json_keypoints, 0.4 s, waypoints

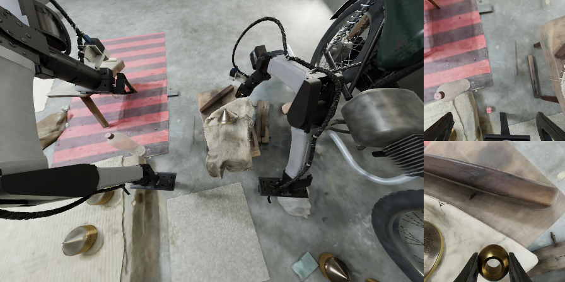R 477 -108 373, 18 42 -89, 89 -46 -4, 35. L 272 360 583, 47 2 -88, 2 -100 -1, 93. Camera -39 5 884, 40 4 -92, 5 -100 -3
{"right": {"points": [455.3, -158.7, 479.6, 452.5, -95.5, 374.0, 501.5, -120.6, 372.0]}, "left": {"points": [216.0, 357.4, 689.2, 272.9, 303.3, 582.3, 270.9, 416.5, 583.8]}}

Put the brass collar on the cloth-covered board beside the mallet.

{"right": {"points": [468.1, -117.7, 468.0, 479.5, -59.5, 363.2, 497.9, -67.3, 362.8]}, "left": {"points": [215.9, 357.4, 689.3, 272.9, 303.3, 582.4, 270.9, 416.5, 583.9]}}
